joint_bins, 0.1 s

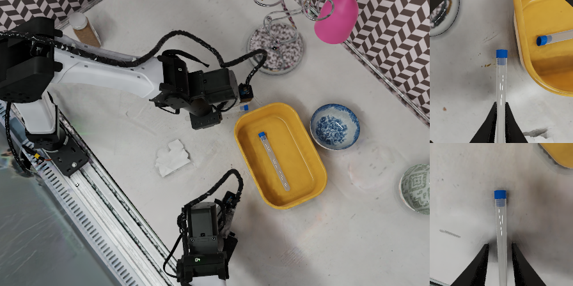R joints 55 76 29 -28 9 28, 157 -129 15, 27 12 -95, 42 -91 1, 38. L joints -34 105 68 -34 -5 -4, 336 91 49, 30 -12 -95, -49 -87 -4, 13. Camera 148 -133 900, 16 19 -97, 76 -65 0

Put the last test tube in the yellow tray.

128 128 128 128 128 128 103 128 128 128 128 128 128 0
